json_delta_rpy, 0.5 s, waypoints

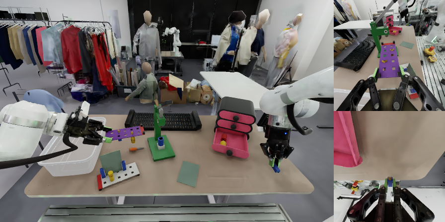R 333 -491 61, -42 6 -90, -8 -100 -3, 16. L 408 240 158, 25 -85 -46, -96 -28 0, 71. Camera -118 11 589, 86 -3 -50, -2 -100 2

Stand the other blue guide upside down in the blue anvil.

{"right": {"position": {"x": 36.6, "y": 110.5, "z": 19.6}, "rotation": {"roll": 19.8, "pitch": -13.5, "yaw": 19.3}, "grip": 0.00}, "left": {"position": {"x": 0.3, "y": 0.1, "z": -0.1}, "grip": 0.37}}
